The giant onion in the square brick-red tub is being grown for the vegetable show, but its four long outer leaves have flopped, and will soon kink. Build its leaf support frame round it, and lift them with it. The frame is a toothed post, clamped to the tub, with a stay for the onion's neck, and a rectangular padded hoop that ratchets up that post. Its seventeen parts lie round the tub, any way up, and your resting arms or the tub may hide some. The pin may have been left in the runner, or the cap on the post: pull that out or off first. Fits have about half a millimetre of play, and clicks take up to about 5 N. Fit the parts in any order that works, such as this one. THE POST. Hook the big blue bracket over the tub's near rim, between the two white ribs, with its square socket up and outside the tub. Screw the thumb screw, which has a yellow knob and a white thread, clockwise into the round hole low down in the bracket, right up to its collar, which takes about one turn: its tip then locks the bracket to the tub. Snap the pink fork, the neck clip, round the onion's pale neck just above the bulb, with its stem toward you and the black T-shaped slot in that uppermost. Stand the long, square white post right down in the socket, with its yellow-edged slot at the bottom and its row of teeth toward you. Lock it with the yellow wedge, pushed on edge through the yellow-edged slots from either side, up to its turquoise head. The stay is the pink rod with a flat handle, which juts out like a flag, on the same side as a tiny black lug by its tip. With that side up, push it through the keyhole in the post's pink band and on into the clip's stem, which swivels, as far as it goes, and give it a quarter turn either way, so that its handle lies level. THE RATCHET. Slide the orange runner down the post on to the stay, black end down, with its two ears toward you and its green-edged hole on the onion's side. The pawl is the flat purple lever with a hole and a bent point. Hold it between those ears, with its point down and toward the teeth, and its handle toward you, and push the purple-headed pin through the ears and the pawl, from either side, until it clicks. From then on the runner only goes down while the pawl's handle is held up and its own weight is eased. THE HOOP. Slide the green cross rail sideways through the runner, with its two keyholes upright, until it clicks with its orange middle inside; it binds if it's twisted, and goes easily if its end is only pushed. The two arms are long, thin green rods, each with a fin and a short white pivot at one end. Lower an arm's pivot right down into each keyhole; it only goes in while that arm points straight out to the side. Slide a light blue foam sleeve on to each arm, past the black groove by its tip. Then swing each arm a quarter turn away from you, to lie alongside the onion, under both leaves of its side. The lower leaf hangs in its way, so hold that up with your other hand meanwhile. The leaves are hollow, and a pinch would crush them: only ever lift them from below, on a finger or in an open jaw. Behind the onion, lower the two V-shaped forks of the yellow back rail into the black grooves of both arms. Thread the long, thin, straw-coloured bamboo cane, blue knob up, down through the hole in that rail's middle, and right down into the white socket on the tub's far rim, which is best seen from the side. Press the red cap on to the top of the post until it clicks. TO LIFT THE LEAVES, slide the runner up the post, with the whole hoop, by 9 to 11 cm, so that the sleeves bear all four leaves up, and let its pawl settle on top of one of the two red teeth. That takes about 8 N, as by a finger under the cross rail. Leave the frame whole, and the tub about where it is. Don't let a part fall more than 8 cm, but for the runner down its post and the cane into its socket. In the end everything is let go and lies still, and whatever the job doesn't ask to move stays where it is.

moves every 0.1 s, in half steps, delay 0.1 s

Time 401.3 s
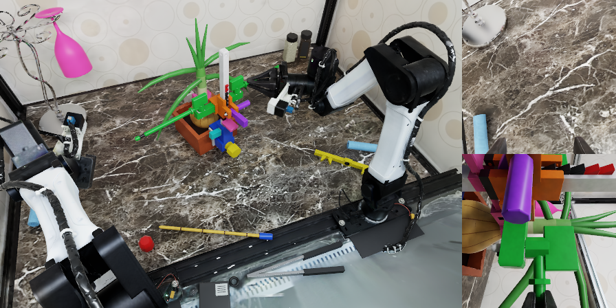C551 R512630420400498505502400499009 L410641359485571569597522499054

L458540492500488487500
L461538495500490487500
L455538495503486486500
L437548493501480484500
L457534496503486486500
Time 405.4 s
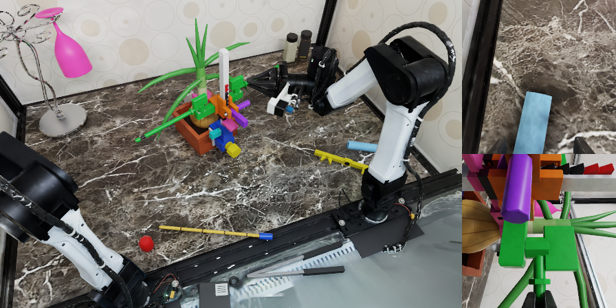C551 R512630420400498505502400499009 L373673359480578559592494539054

L483510524501500509500
L482508521501498509500
L484504516501498509500
L486506516499498508500
L486506516499498508500
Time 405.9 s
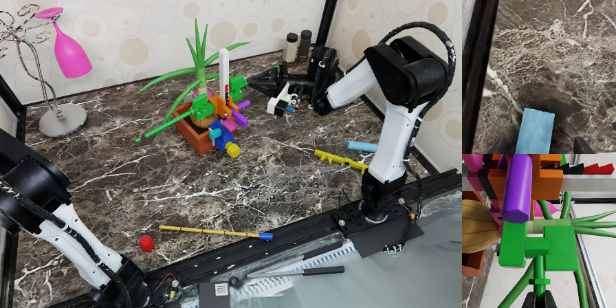C551 R512630420400498505502400499009 L372675361479577560592494539054

L488510517499500508500
L487506512499500508500
L488502509499500508500
L488498509499498508500
L491498507499498508479
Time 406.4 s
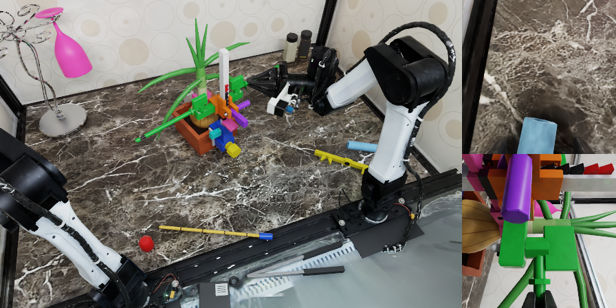C551 R512630420400498505502400499009 L371677363479577560592495539049

L492500506497500508479
L494500506498500506488
L494500504
L495500502
hold
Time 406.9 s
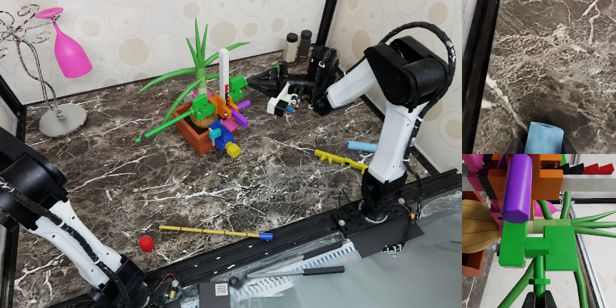C551 R512630420400498505502400499009 L370677363477577560592497540032

L499498502499500502468
L500500500499500502468
L502500501500500500478
L501500498500500500478
L501500498500500500478
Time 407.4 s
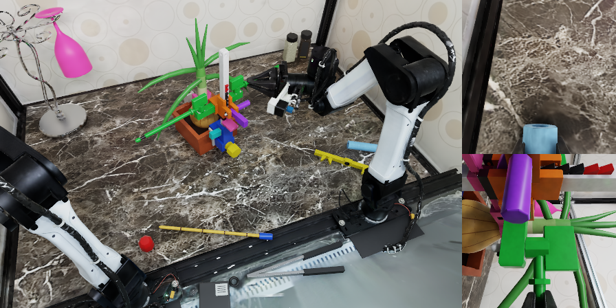C551 R512630420400498505502400499009 L370677364476577559592498540023

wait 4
L503474499
L503448499
L524428498500514500490
L541412497502526501490
L569418497502540501490
L591432496501550496490
L606442494500556494490
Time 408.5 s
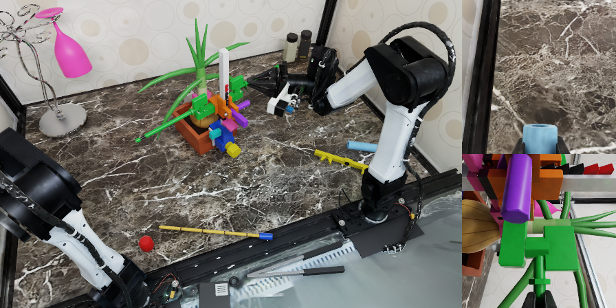C551 R512630420400498505502400499009 L375664363482576562596500528023

L611444496500560494490
L613440497502562494490
L614438495504562495490
L615438493504562495490
L616438490503562492490
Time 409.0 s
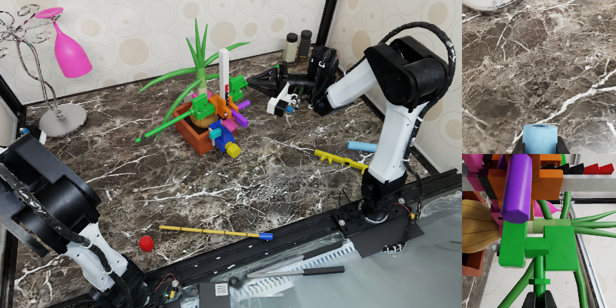C551 R512630420400498505502400499009 L392654363504577564600500494023

L618436490503562492490
L619436486503562492490
L620436485503562491490
L619436482503560491490
L617436479503558491490
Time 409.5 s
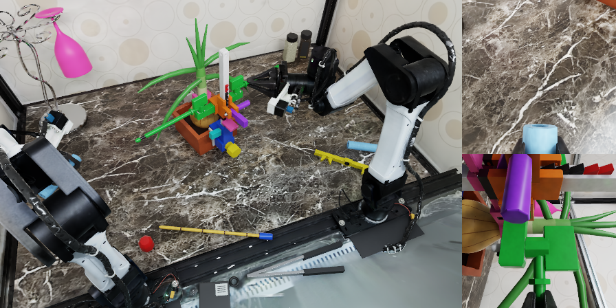C551 R512630420400498505502400499009 L408643364526576559591501459023

L616436477501556490490
L610438477502552488490
L601442478502548488490
L591448477502542488490
L584452476500538487490
